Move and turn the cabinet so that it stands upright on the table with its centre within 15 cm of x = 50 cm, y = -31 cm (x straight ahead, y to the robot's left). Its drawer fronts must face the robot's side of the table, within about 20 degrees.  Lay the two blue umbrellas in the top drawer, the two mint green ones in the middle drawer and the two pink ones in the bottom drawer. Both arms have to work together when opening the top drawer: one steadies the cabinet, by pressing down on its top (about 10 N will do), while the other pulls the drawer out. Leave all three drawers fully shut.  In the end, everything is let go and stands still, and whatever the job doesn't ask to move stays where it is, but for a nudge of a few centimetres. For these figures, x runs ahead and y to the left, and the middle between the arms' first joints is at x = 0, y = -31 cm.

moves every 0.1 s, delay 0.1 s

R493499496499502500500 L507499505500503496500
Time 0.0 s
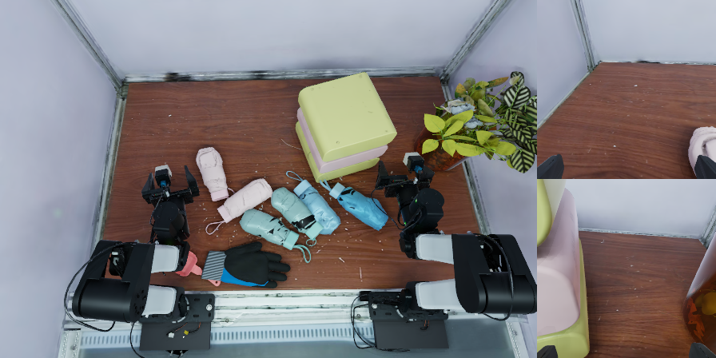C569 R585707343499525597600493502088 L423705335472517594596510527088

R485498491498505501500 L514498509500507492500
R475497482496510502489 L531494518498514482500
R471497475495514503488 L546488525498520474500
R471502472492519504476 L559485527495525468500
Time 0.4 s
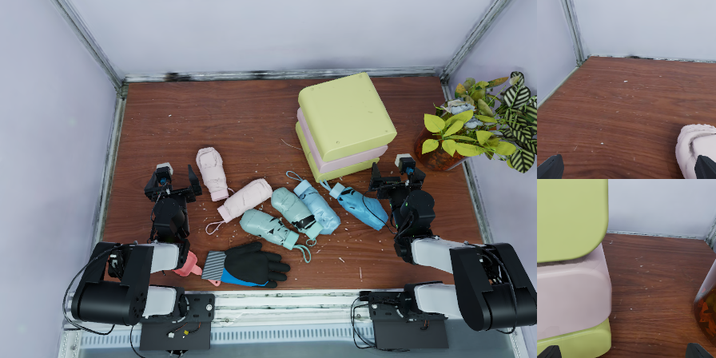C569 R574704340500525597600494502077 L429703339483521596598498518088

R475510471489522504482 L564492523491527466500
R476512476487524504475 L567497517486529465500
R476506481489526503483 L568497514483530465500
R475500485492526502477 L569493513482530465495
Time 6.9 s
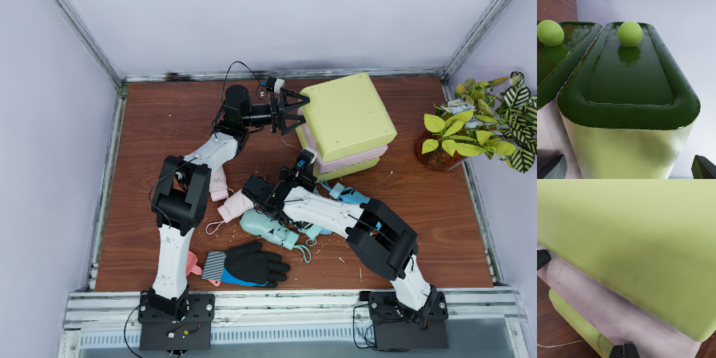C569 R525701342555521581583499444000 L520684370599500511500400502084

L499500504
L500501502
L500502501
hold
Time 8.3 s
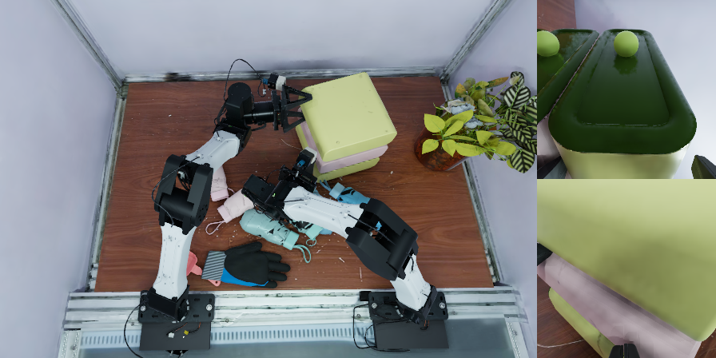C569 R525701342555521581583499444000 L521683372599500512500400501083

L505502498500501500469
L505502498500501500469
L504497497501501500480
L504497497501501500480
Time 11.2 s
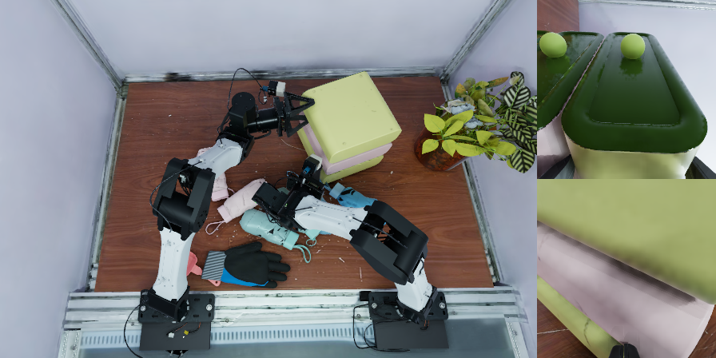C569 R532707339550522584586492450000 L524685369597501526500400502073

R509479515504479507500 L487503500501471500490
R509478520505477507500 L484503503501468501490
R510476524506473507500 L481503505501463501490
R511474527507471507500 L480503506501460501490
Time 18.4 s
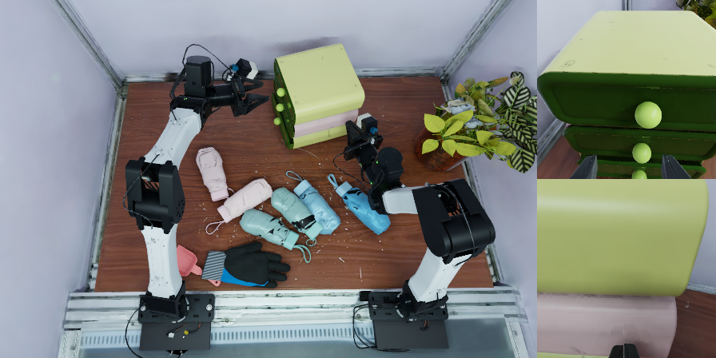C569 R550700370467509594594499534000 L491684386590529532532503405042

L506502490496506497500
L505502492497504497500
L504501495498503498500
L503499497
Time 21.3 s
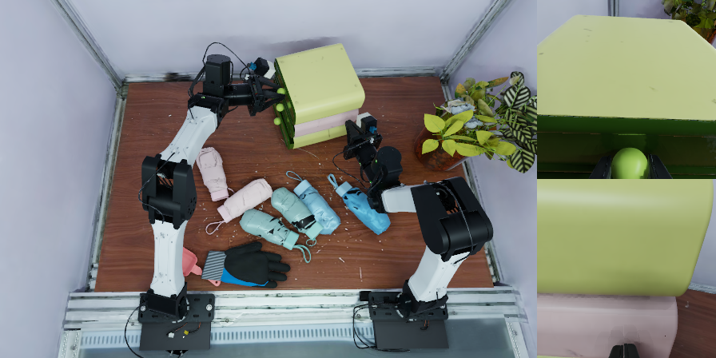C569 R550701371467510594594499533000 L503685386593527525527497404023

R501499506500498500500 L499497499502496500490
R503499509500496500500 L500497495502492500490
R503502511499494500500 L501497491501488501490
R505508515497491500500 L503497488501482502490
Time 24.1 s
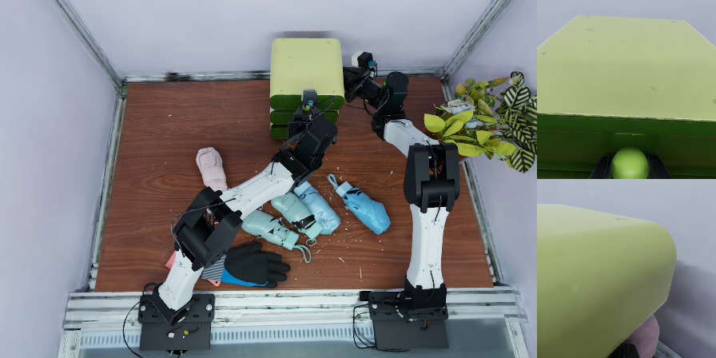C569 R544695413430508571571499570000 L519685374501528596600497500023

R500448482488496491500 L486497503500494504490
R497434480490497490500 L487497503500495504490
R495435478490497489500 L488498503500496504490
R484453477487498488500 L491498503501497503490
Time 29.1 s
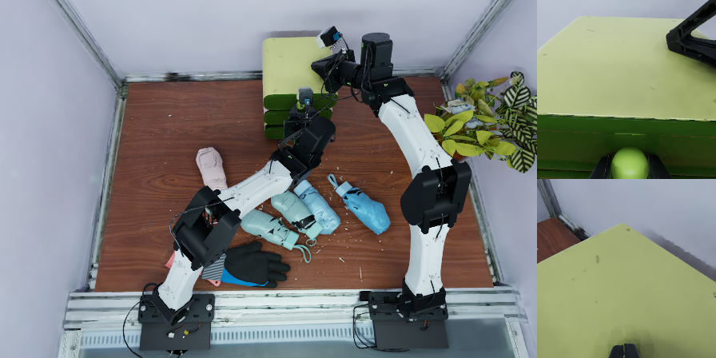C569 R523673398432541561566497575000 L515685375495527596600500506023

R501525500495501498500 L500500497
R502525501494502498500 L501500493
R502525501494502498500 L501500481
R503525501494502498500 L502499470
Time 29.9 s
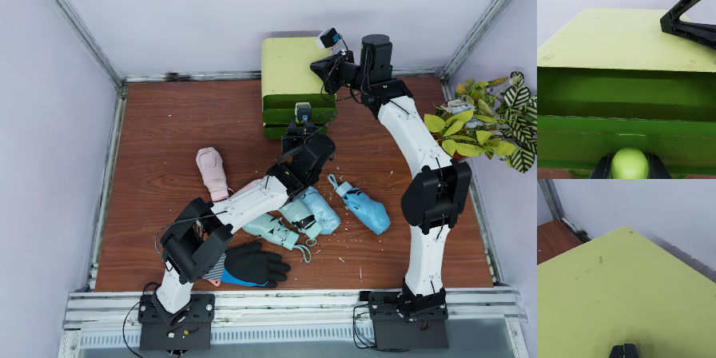C569 R523673398431540560565497576000 L514685362496529596600499504023

R504525501494503497500 L504498444
R504524501494503497500 L503497444
R504525501494503498500 L502497448
R504525501494503497500 L502497452
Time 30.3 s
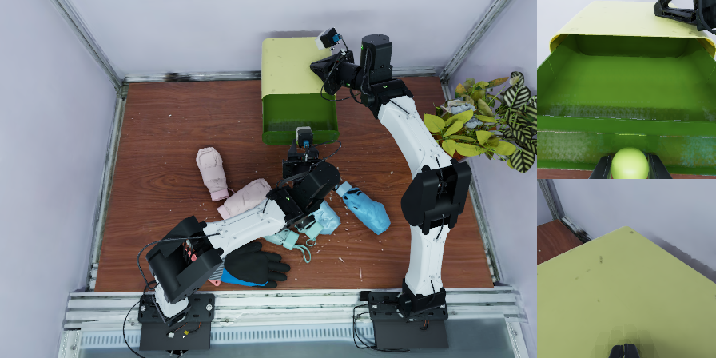C569 R523673398431540560565497576000 L514685344496529596600499504023

R504525501494503497500 L502497464
R504525501494503497500 L502497473
R504525501494503497500 L502497483
R504525501494503497500 L501497488
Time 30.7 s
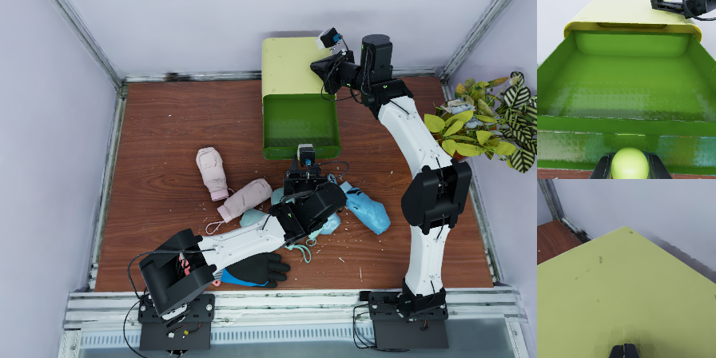C569 R523673398431540560565497576000 L515685336496529596600500504023

R504515501494503497500 L501497491502498501519
R505505501494503497500 L501497491502498501519
R508486498494503497500 L503498492502499499514
R510468496496502498500 L510508492
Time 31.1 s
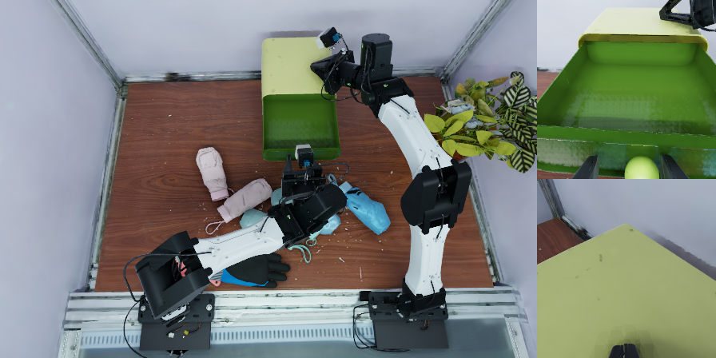C569 R523673397432543559565499576000 L512682336492525596600501508040

R514460493499502498500 L512512484497504499500
R516453491503502499500 L511512476497504499500
R526455479505503497515 L501508469496504500500
R535457465505504494515 L488503466496504500500
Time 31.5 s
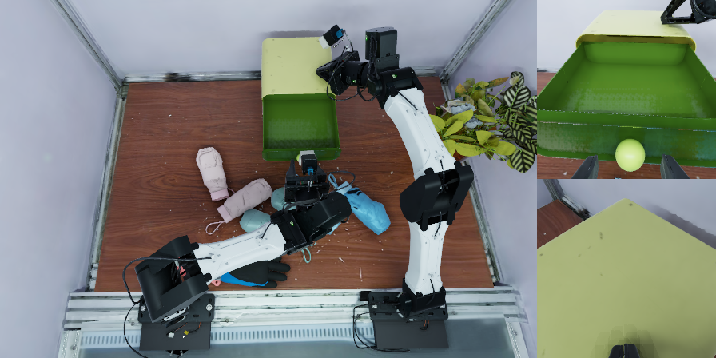C569 R527673393435555553567507574001 L515682331494525597600501506041

R544464448504505491525 L461498472494506500500
R548471443504506489514 L442495480491509500500
R543478443506504489519 L430498491488512500500
R536480447508502490512 L429501502486514500500
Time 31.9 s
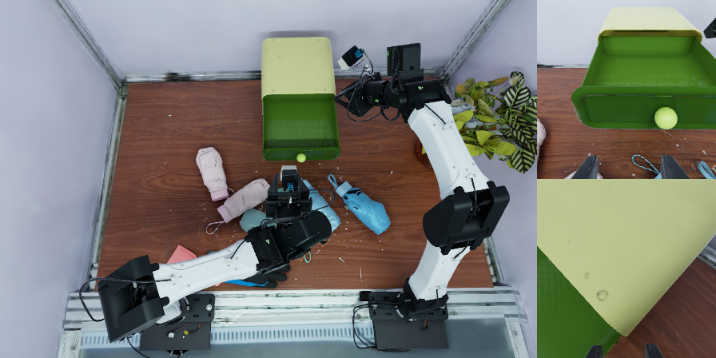C569 R545681369448574543572512568033 L497676321500529596600499501041

R530474453514500492518 L433509508484516502500
R527468457517500493512 L439515509483518505500
R525471459519499493517 L448519506484519505500
R524476463519499493512 L455521502485520505500
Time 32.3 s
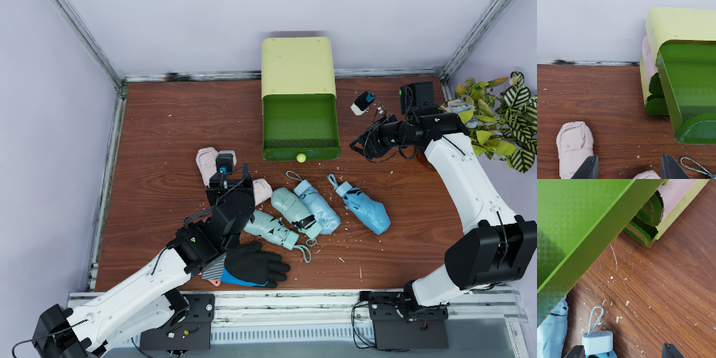C569 R555690343457585531574513567055 L468672326502537593600498499041

R522484464518499493514 L474522497487520504500
R521489466517499494508 L490521495489519503500
R519494467516498494500 L507520494491517501500
R518497469516498494500 L514518495493514500500
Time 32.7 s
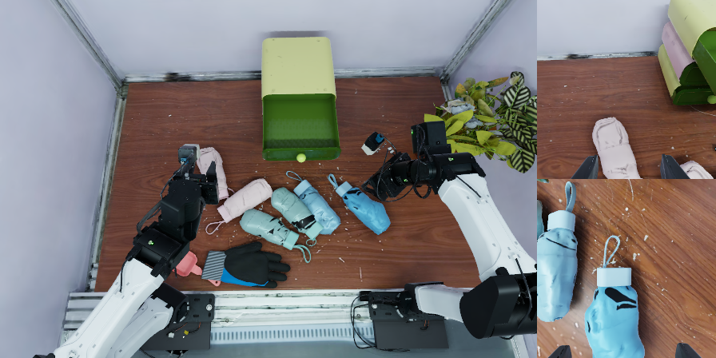C569 R563698322464590524574512566069 L456673326507543590600501492041

R515499475516498494500 L514515496494510499500
R513501480517498495500 L511512497496507499500
R509494497519498497500 L509510498496506499500
R506488510520498498500 L508510499497505498500
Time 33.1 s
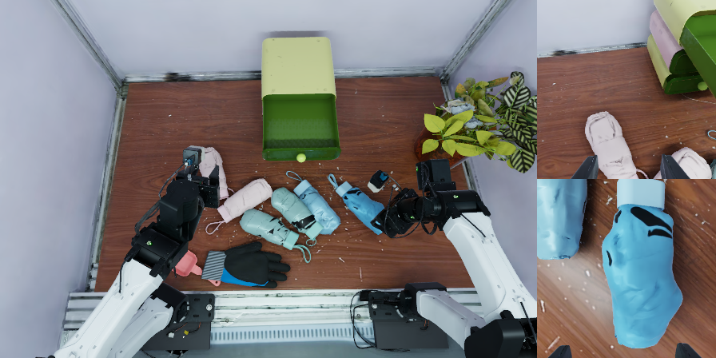C569 R569708301470594516574513566069 L457675325512546588599502485041

R502479527522498499500 L507508499497504498500
R500476535523499500500 L505507500498503499500
R499474538524499501500 L503503501
R498473538524499501500 L501501502
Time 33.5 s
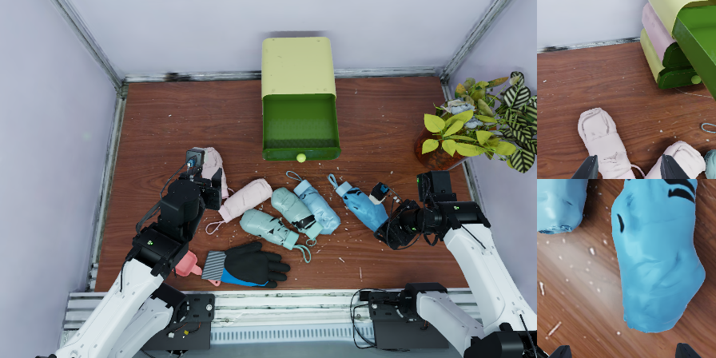C569 R570711297472595513573513567069 L459678325517548586598500481041

R498473539524499501500
R498473539524500501500 L500498502
R498474538523500501500 L500498501
R498478535520500501500 L500497501
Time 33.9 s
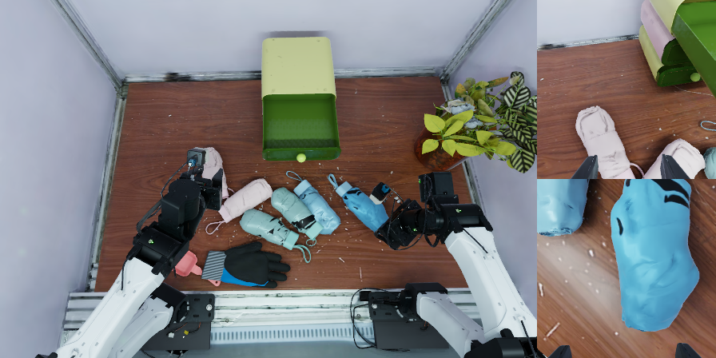C569 R570709298471594517573510567069 L459678325517549586598500481041

R498483531516500501500 L500497501
R499489525512500501500 L500497501
R499492519509500501500 L500498501
R499495513506500501500
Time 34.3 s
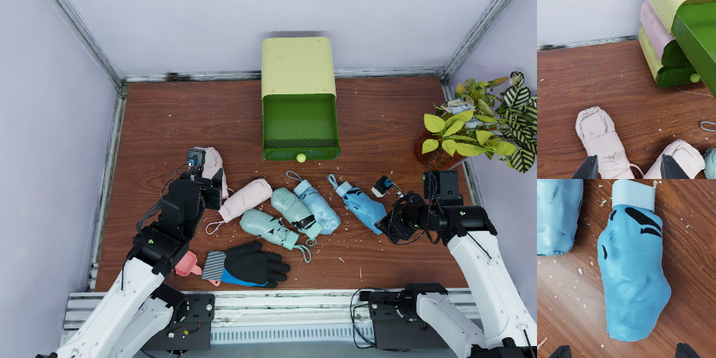C569 R570705304471591529573502568069 L459678325517548586598500481041

R498496509504500501500
R498498505
R499499502
hold
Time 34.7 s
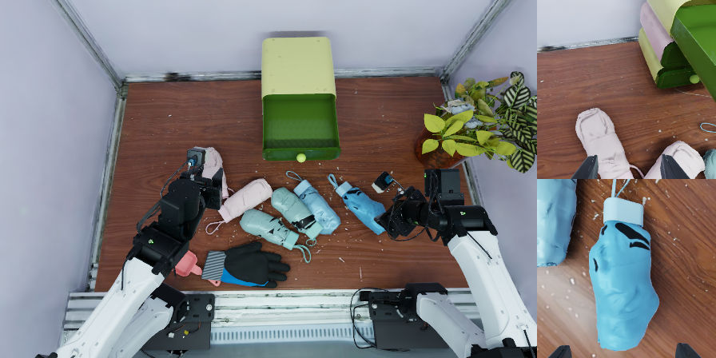C569 R570704306471590532573499568069 L459678325517548586598500481041

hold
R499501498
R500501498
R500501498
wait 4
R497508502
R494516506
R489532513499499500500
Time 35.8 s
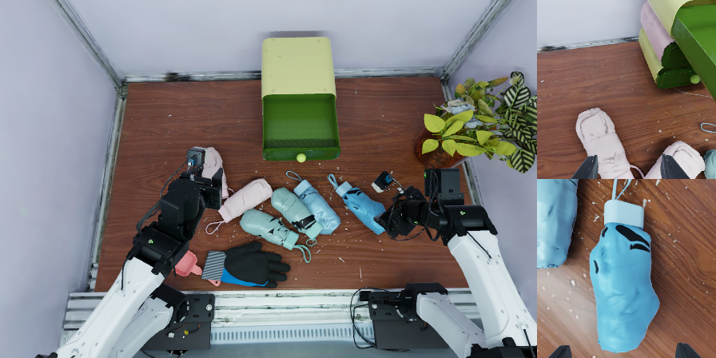C569 R569704307470590532573500568069 L459678325517548586598500481041

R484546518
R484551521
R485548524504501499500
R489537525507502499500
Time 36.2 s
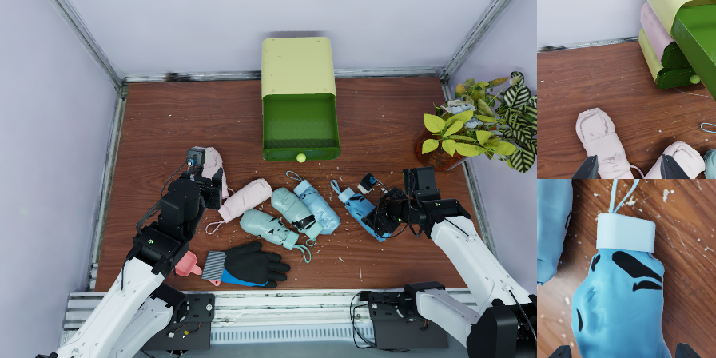C569 R564720310468592525571505570069 L459678325517548586598500481041

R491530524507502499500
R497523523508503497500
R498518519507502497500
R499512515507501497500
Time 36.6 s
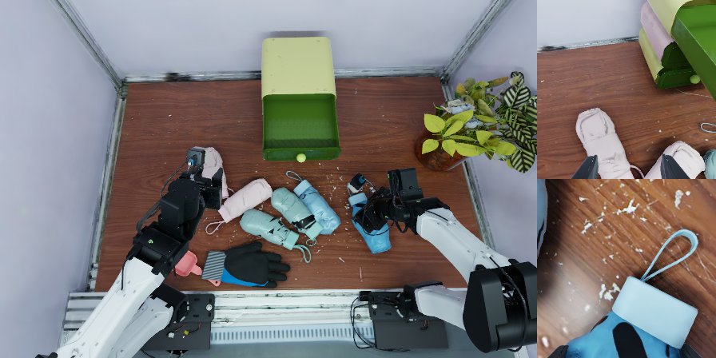C569 R561728313468591526572506569070 L459678325517548586598500481041

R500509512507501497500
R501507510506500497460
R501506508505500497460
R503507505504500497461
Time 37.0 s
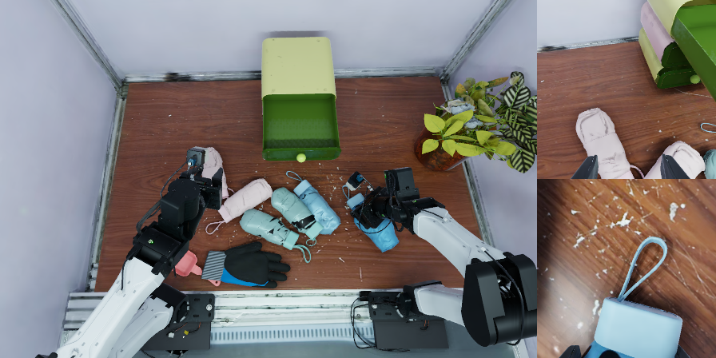C569 R560728315467590529572504569047 L459678325517548586598500481041

R503507504503500497471
R503506504503500497471
R503506502502500497471
R504496500
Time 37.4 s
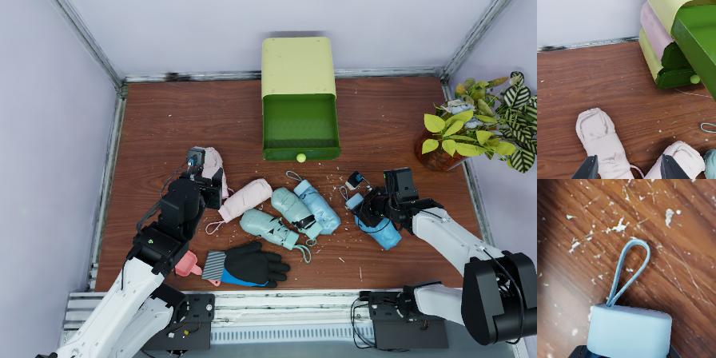C569 R559729317467589531572502569046 L459678325517548586598500481041

R505487498
R506470496
R506454495
R497433493502493499490
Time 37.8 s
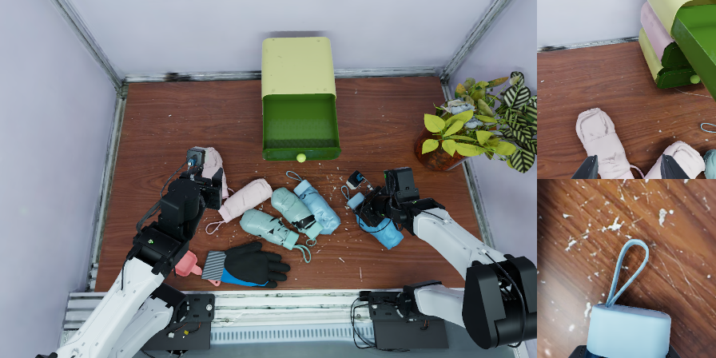C569 R561726317470590532572500569046 L459678325517548586598500481041

R489421490503488500490
R479418486504480500490
R472421481504475499490
R468425482504472498490
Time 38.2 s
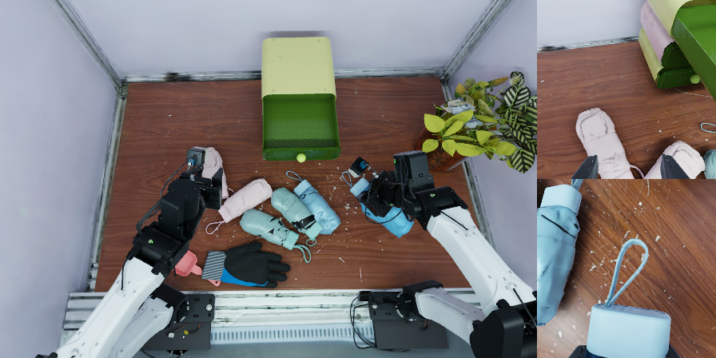C569 R557702320467587537564491577046 L459678325517548586598500481041

R466425484505471497490
R466427495507472496490
R465431503507473495490
R466443516507476494490
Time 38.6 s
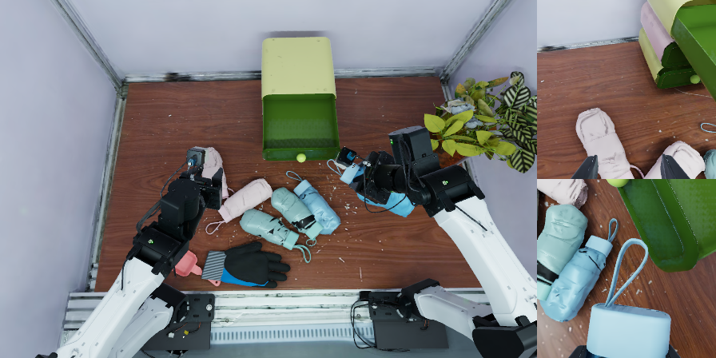C569 R543675322460583537536477590046 L459678325517548586598500481041

R467450525508478493490
R469465538508481493490
R469475546508484492490
R469491552508486493490
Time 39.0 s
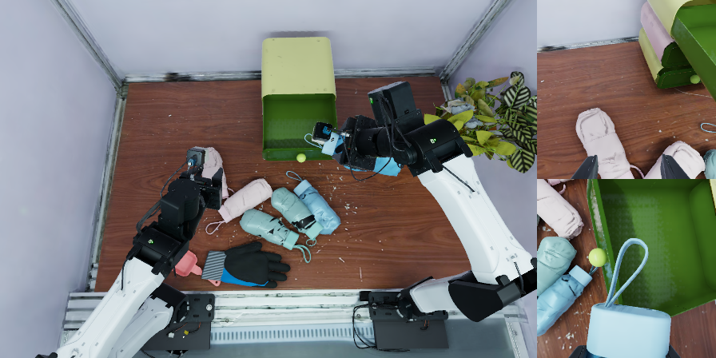C569 R531663336457582538518467593046 L459678325517548586598500481041

R468501554509487494490
R472509549508488495490
R474510545508489497490
R481504531507492499490
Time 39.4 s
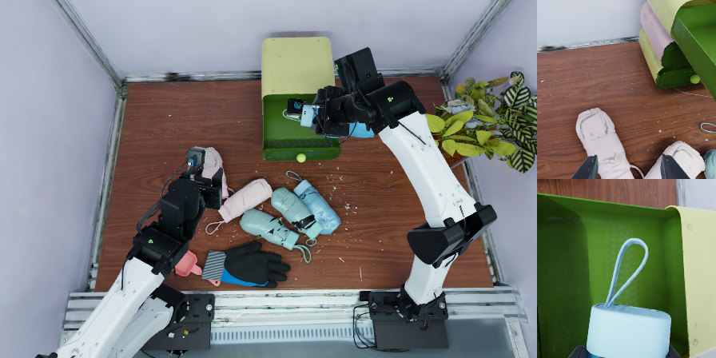C569 R519669358458582538503459591046 L459678325517548586598500481041

R487498520506493500490
R493489507506495501490
R496482502505497502490
R498482497504498502490
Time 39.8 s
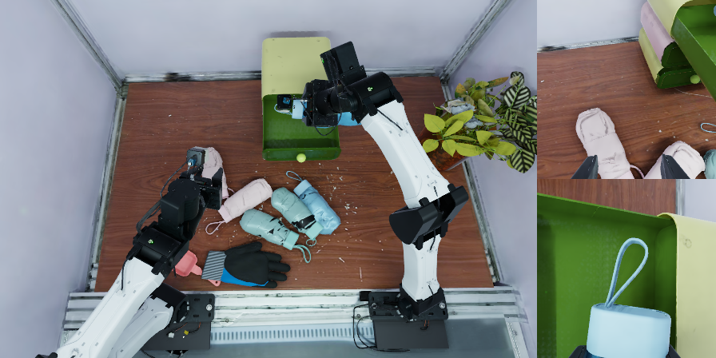C569 R516673364458582539498457590046 L459678325517548586598500481041

R498482497503498502490
R498484496503499502490
R498484496503499502490
R499487496
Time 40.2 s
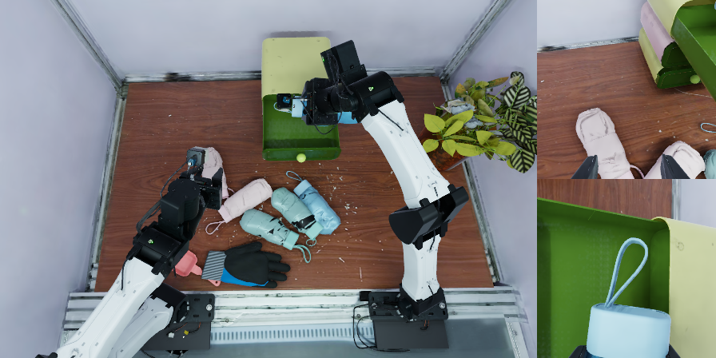C569 R516672364458581540498455589046 L459678325517548586598500481041

R500488496
R501488497
R501491496
R501491496
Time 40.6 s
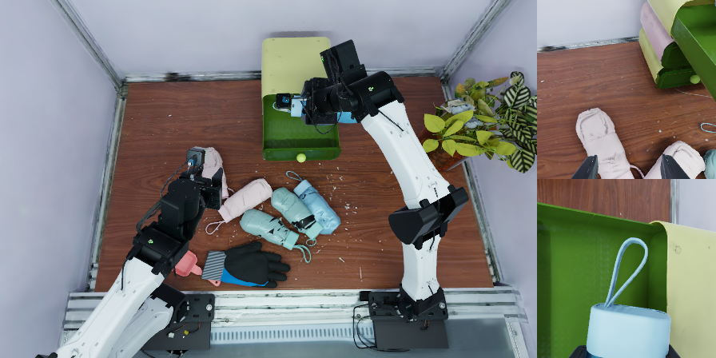C569 R515671364457581540498455589046 L459678325517548586598500481041

R501492497
R501493497
R500495498
hold
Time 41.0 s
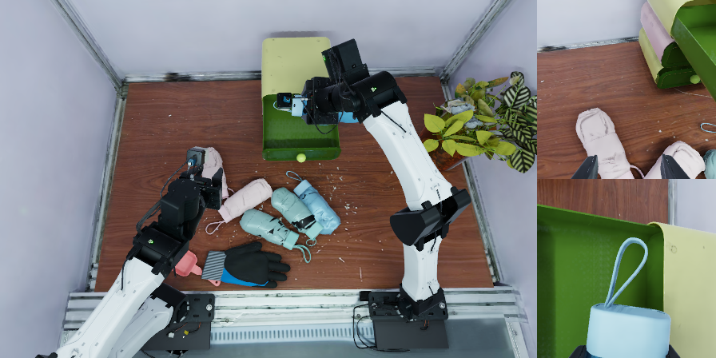C569 R516669363457580541498453588045 L459678325517548586598500481041

hold
R499502501
R500502501
R499502501
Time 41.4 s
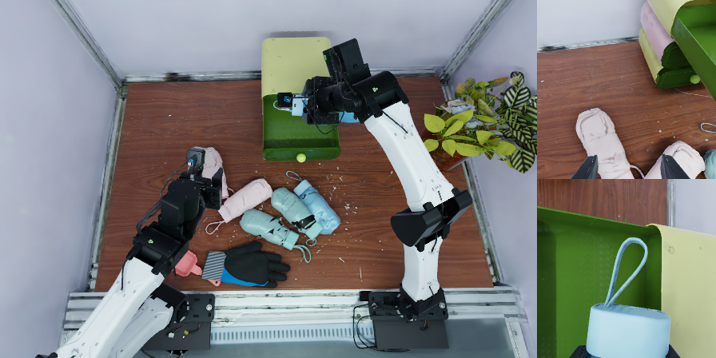C569 R516668363456580541498453588045 L459678325517548586598500481041

R500504501
R500504501
R500504501
R500504501
R500504501
R498512504496501500490
R495520507494501500490
R494533511493502500490
R494547514492502499490
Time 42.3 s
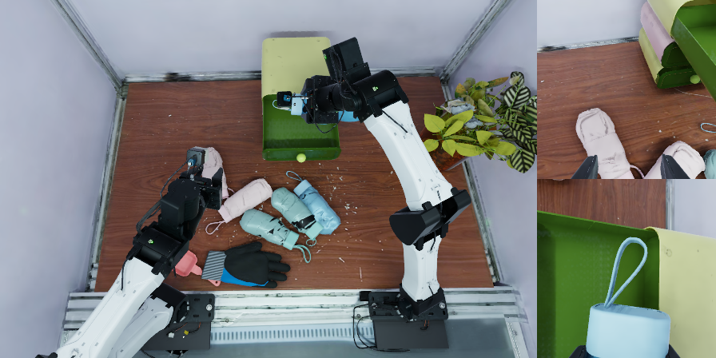C569 R515669364455580540498454589045 L459678325517548586598500481041

R496550514493503499490
R497546516495502500490
R498536516497502501490
R498534514497502501490
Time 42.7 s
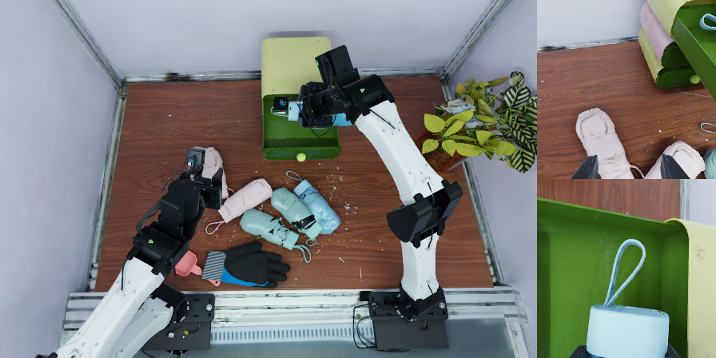C569 R514678366456581538498457590045 L459678325517548586598500481041

R498531508496501500490
R499529505495501499490
R500525500494501499527
R500524496494501499527
